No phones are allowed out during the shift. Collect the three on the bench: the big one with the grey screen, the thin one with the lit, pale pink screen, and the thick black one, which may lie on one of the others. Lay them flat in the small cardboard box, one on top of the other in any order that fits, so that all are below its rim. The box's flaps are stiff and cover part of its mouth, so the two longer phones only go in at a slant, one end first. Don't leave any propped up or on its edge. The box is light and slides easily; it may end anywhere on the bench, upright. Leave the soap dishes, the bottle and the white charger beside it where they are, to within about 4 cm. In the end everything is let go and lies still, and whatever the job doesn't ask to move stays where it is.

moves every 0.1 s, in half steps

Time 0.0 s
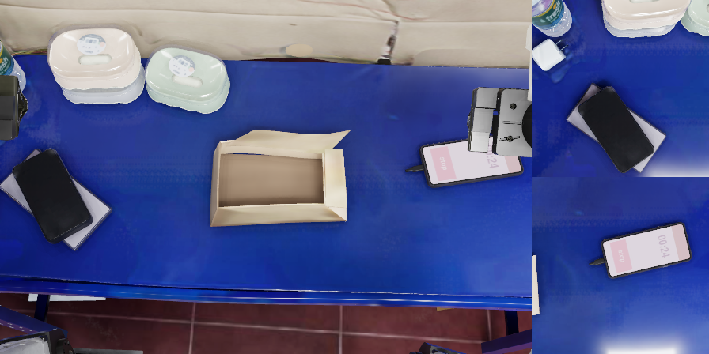C570 R571657322503590544600500493093 L422656328502589546600501495093

L503526490500492500500
L505552481498484501500
L508572471497476499500
L507568474503470501500
L502556484507468502500
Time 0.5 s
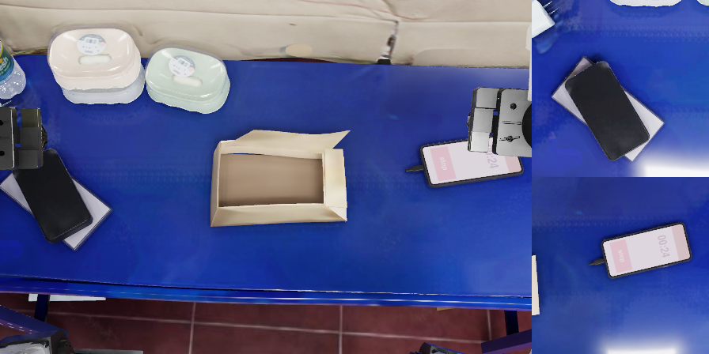C570 R571657322503590544600500493093 L424670322499591541600500503093

L501558487507466502500
L499562487507464502500
L499562485507466502500
L499562485507464502500
L499562485507464502500
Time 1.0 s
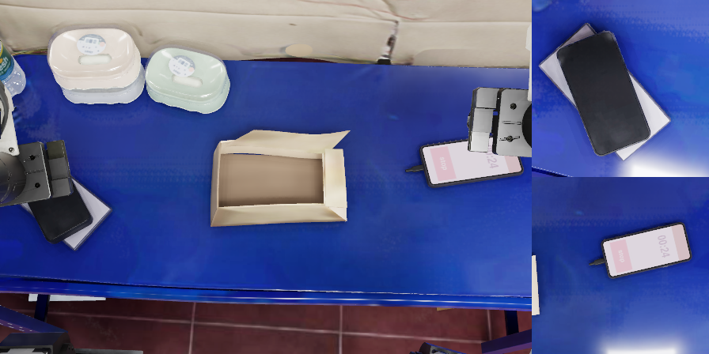C570 R571657322503590544600500493093 L426685316491592538598501520093

L499560485507466502500
L500562483506464500500
L500562483506464500500
L501558485506466500500
L495538493507472502500
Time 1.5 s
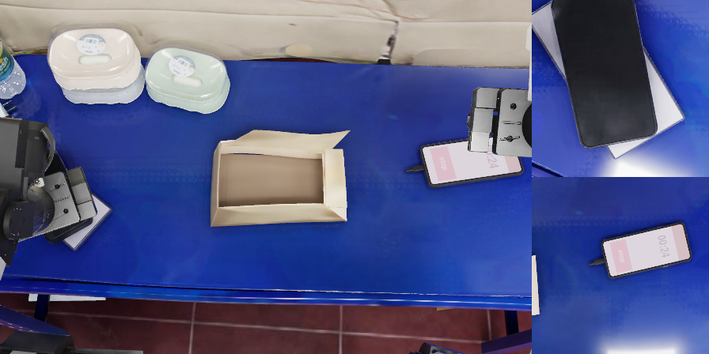C570 R571657322503590544600500493093 L428700311486593534593501536093

L494528496509476501500
L494524496510478503500
L496528491505480502500
L496524491503482503500
L495518493503484503500
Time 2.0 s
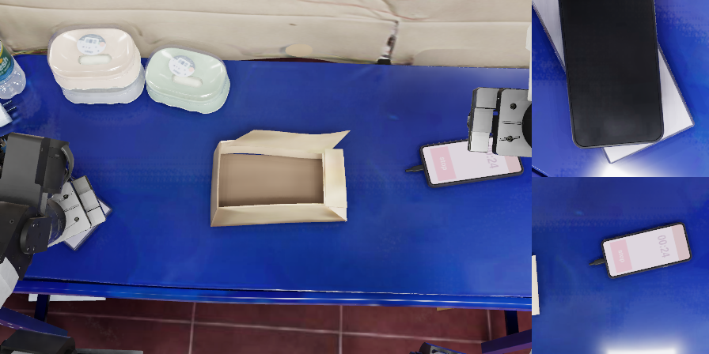C570 R571657322503590544600500493093 L429706309482592534589500545093

L494516496503486503500
L493516494503488503500
L495516493503490503500
L495516491501490504500
L495512493501490504500
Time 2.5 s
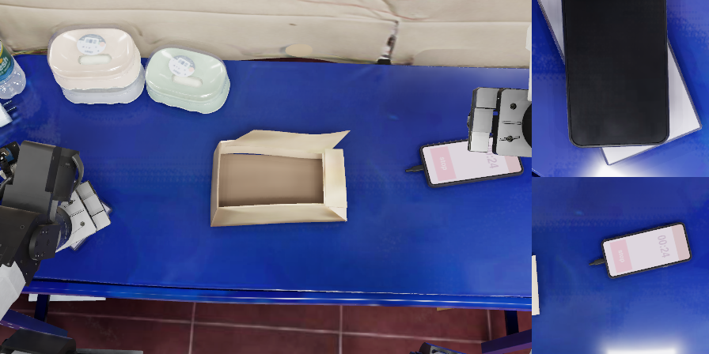C570 R571657322503590544600500493093 L429710308481592534587500550093

L494506496501492504500
L492502497501494504500
L492502497
L492502495
L492502495
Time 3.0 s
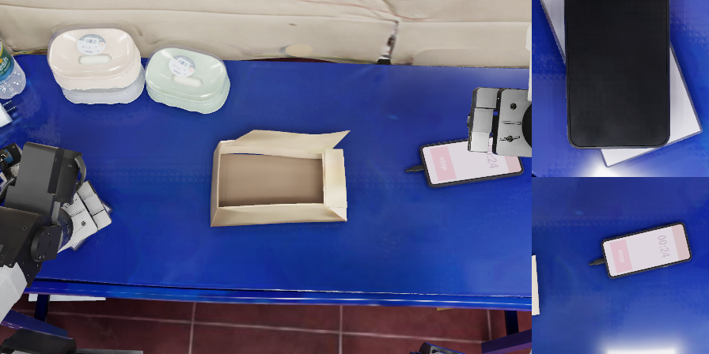C570 R571657322503590544600500493093 L429710308480592534586500552093

L494502496
L497500497
hold
hold
hold
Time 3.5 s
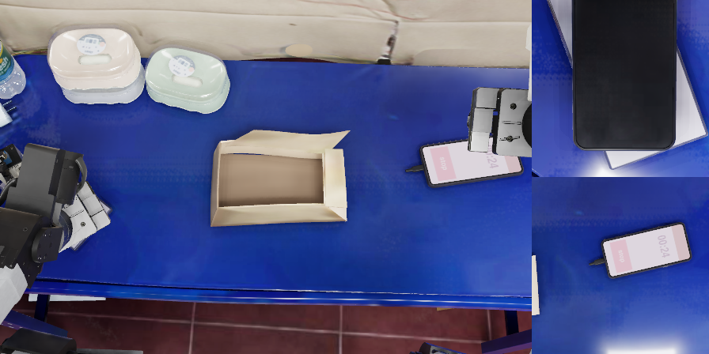C570 R571657322503590544600500493093 L428710308478592534585500552093

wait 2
L494522507
L489544515
L487558522
L489552532
L495540538507506495500
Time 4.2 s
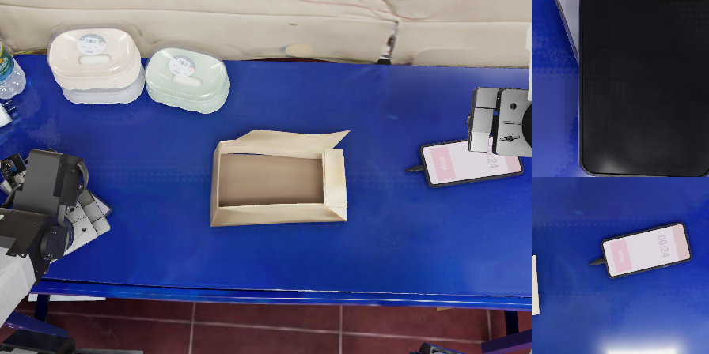C570 R571657322503590544600500493093 L425720308476593529584504554093

L499528541509506495500
L501524536509508495500
L503520531507508495500
L503518525505506496500
L505516524505506496500
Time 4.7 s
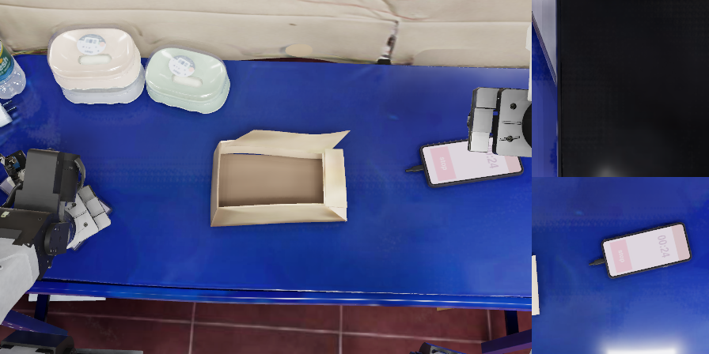C570 R571657322503590544600500493093 L425725312477592532585503553093

L504516522505504496500
L503516518503504497500
L501516519
L502510516
L503506514503504497500
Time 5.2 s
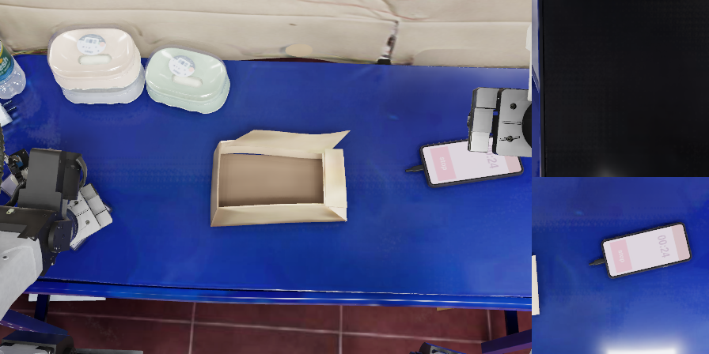C570 R571657322503590544600500493093 L424727314477592532585503553093

L504502511502504495500
L503502507
L505502507
L505502507
L505502507
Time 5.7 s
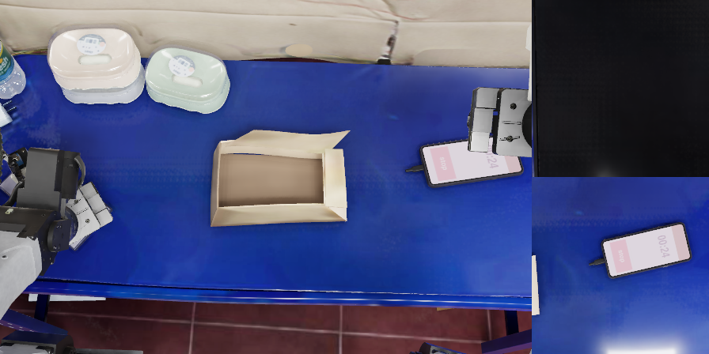C570 R571657322503590544600500493093 L425727314479592533585501552093

L501502504
hold
hold
hold
hold
hold
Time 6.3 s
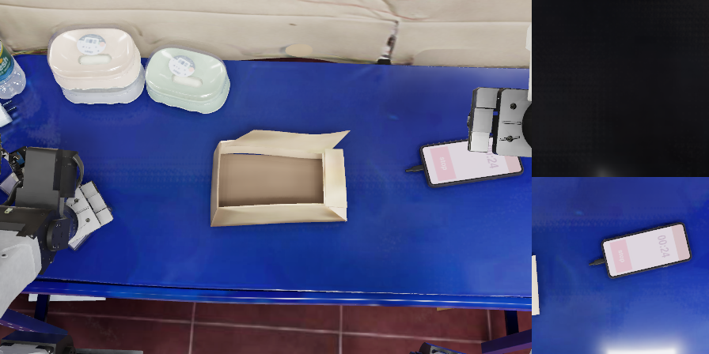C570 R571657322503590544600500493093 L425727315480592534586500551093

L500500500501498502460
L500500500501500502460
L500500500501498502460
L497500499501498502460
L497500499501498502460
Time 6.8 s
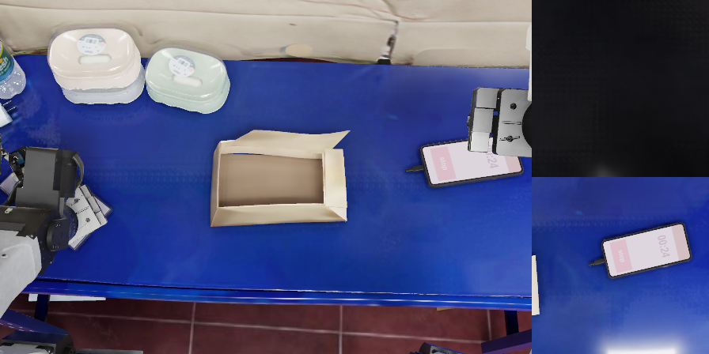C570 R571657322503590544600500493093 L425727315480592534586500551073

L497500499501498502460
hold
hold
hold
hold
L501470497500502500490
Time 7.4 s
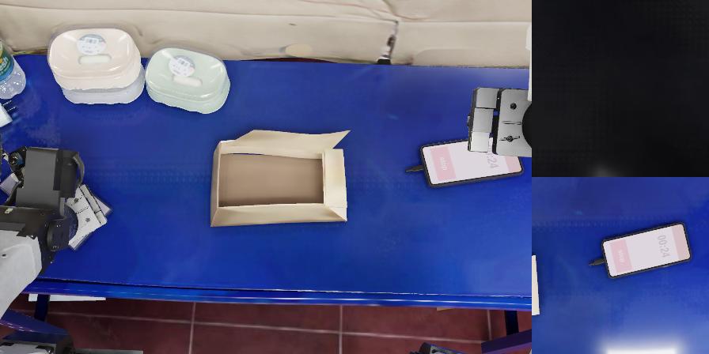C570 R571657322503590544600500493093 L425727315480592534586500552073

L507442495500506500490
L529432491500522500490
L550428496504536500490
L564448495504546499490
L566466488502550499490
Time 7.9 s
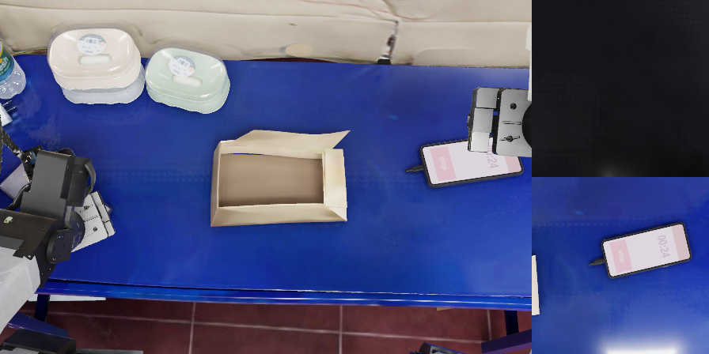C570 R571657322503590544600500493093 L431720311484592535593502537073

L568476487501550497490
L571478490503552497490
L573482489502552495490
L572486487502552495490
L573488485502552495490
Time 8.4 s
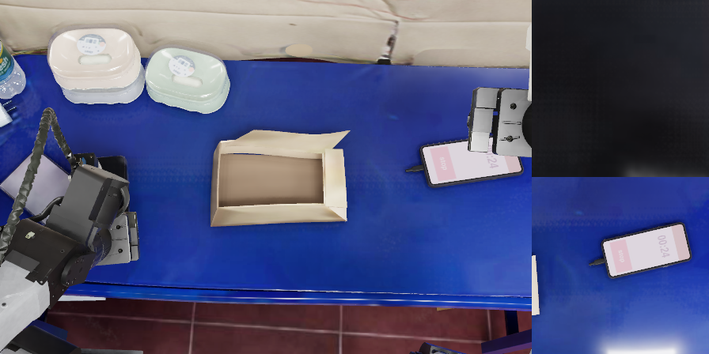C570 R571657322503590544600500493093 L444719307495592538600503506073

L575488482502552495490
L572500485502550493490
L566510488502544493490
L550510496503532492490
L539512507505522492490
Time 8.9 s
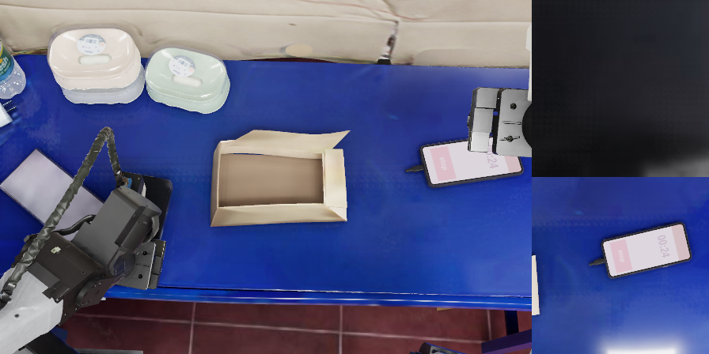C570 R571657322503590544600500493093 L452723302503594535598504481073

L530512516508512488490
L529514519508510488490
L529510519508508488490
L529500521508508488490
L530496523508508488490
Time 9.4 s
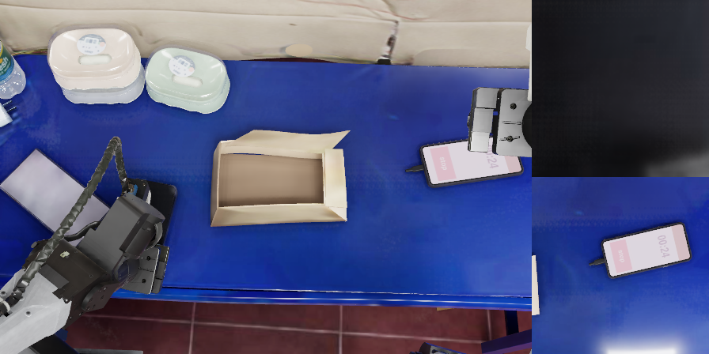C570 R571657322503590544600500493093 L453728302504593535598504479073

L526500518506508489490
L525504514506508489490
L521508511505508492490
L520506507502508493490
L517502504500508494490
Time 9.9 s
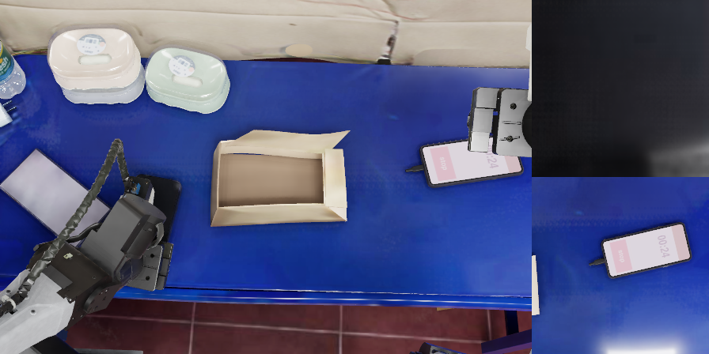C570 R571657322503590544600500493093 L454729304506592538598502479074

L516502502500506494490
L515502501500506494521
L513502501499506496521
L513502501499506496519
L513498501499506496500
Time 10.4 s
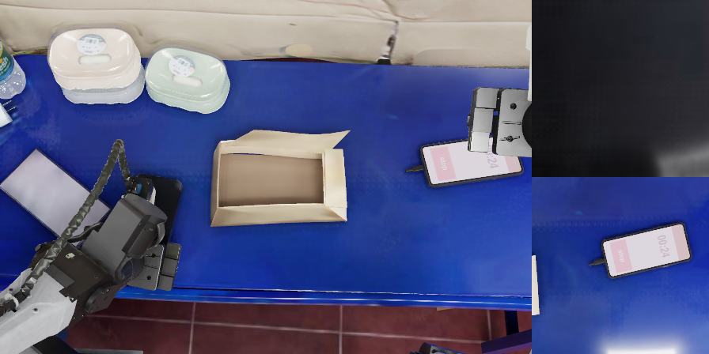C570 R571657322503590544600500493093 L455730304507592539598502479093

L513498499499506496500
L512498498499506496500
L510498498499506496500
L506498500
L504496500
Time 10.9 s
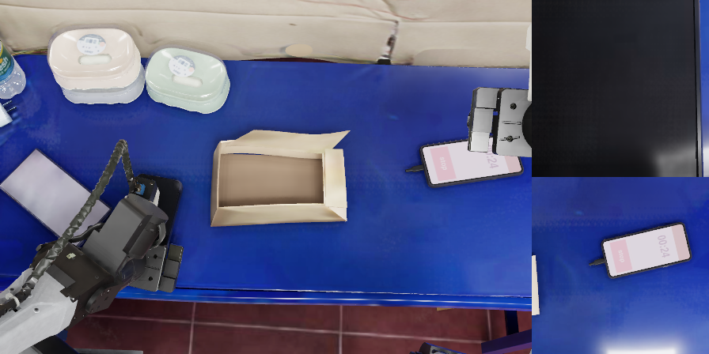C570 R571657322503590544600500493093 L456730304509592538597500476093

L503496501
L501496502
L499496503
L501496502
L501496502
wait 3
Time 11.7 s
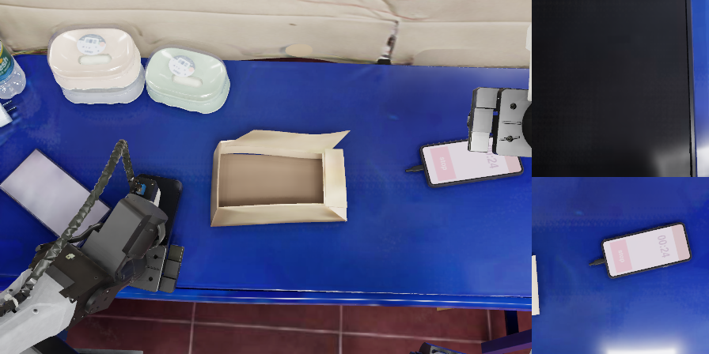C570 R571657322503590544600500493093 L456730304510592538597500476093

hold
L496478501
L492458501
L494424502
L495406498
L523410498495512504500
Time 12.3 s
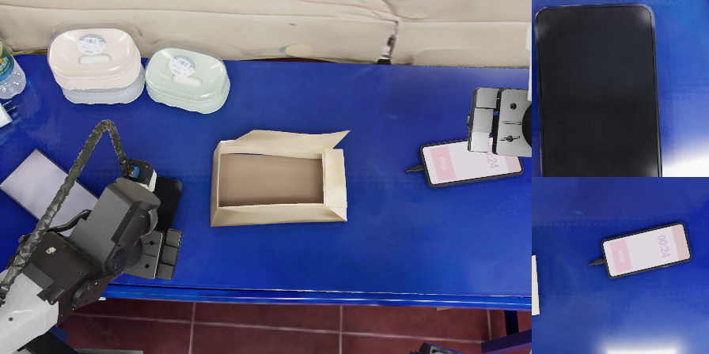C570 R571657322503590544600500493093 L458715307513589543597497476093

L549422500494522507500
L565452501493528509500
L569470506495528508500
L566480509497526508500
L545486506500520504500
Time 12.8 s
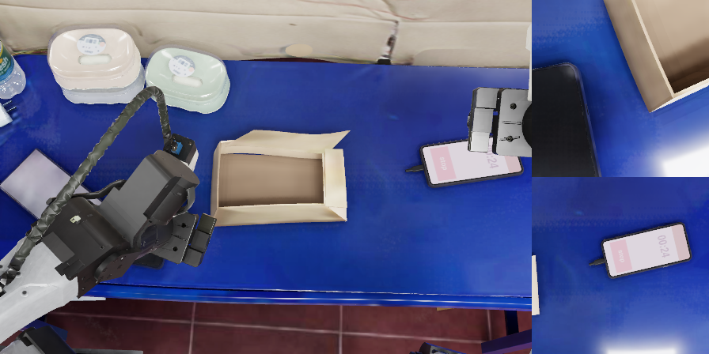C570 R571657322503590544600500493093 L472704310518590540592499460093

L552484512503520501500
L561488515503524501500
L581484522504528499500
L565486520504522499500
L569490523507524495500
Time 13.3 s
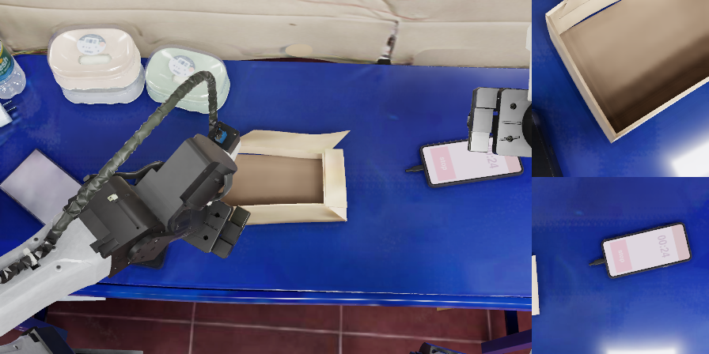C570 R571657322503590544600500493093 L483701313523589539585500448093

L576494524507526495500
L591496530507530495500
L573496523507524495500
L574496525506526493500
L580498525506528493500
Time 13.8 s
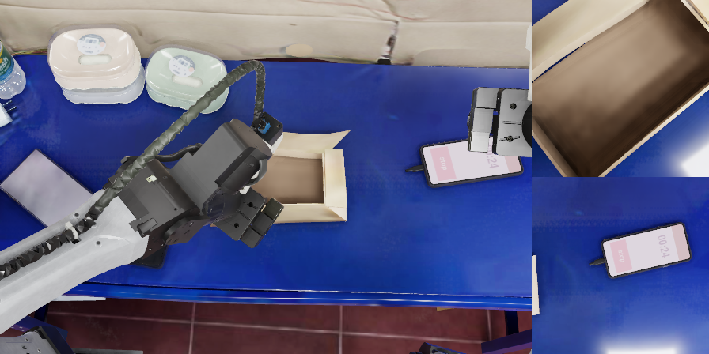C570 R571657322503590544600500493093 L496700318530588537577501436093

L595500530508532493500
L577502522506526493500
L576502520505528492500
L582500524505530492500
L599502529507534491500
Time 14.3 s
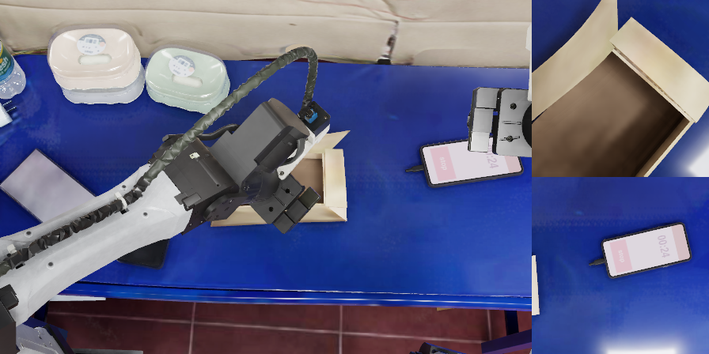C570 R571657322503590544600500493093 L510700323538586534566500425093

L578504519505526492500
L577506517503528492500
L583506520503530492500
L598506527505534492500
L575510516503526492500
